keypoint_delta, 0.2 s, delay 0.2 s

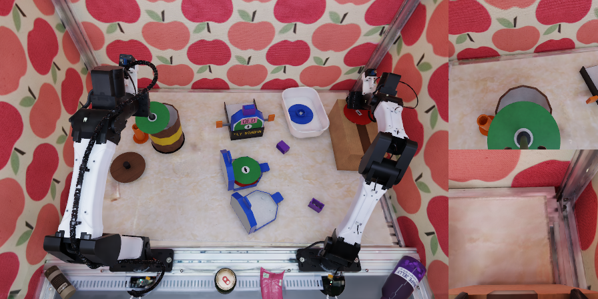R 543 819 727, 3 70 71, 100 -1 -4, 70. L -231 573 518, 6 56 83, 100 2 -9, 20. Camera 963, 1 86 51, 100 -1 0

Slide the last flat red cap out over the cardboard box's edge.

R498512472495508493504507494 L500500500481500501520500498
